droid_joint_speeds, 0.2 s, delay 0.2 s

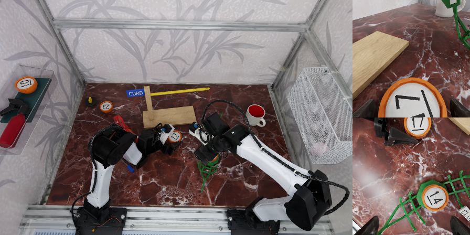R joints 38 78 64 -54 -3 -9, 236 -108 159, 26 27 -93, 74 -67 1, 87. L joints -30 122 38 64 19 7, 367 22 27, 59 -74 -33, -78 -62 1, 87. Camera -146 6 945, 57 0 -82, 2 -100 1

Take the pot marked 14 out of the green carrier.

[-0.43, 0.15, -0.16, 0.10, -0.23, -0.80, 0.09, -0.01, 0.01, 0.00, 0.07, -0.01, -0.02, 0.08]
